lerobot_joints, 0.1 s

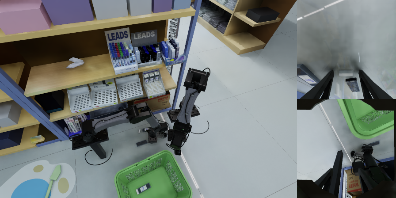R joints 141 95 32 -34 4 -18, -131 -200 280, 15 -5 -99, 34 94 1, 64. L joints -89 176 108 -27 -1 14, 17 -89 15, 3 11 -99, -97 22 0, 60. Camera -455 80 1191, 59 -18 -79, -29 -96 0
{"right_j1.pos": 141.5, "right_j2.pos": 94.8, "right_j3.pos": 31.6, "right_j4.pos": -34.4, "right_j5.pos": 3.7, "right_j6.pos": -18.2, "right_grip.pos": 69, "left_j1.pos": -88.6, "left_j2.pos": 176.4, "left_j3.pos": 107.5, "left_j4.pos": -26.6, "left_j5.pos": -1.3, "left_j6.pos": 13.7, "left_grip.pos": 66}

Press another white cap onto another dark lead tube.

{"right_j1.pos": 141.5, "right_j2.pos": 94.8, "right_j3.pos": 31.6, "right_j4.pos": -34.4, "right_j5.pos": 3.7, "right_j6.pos": -18.2, "right_grip.pos": 70, "left_j1.pos": -88.6, "left_j2.pos": 176.4, "left_j3.pos": 107.6, "left_j4.pos": -26.7, "left_j5.pos": -1.3, "left_j6.pos": 13.5, "left_grip.pos": 62}
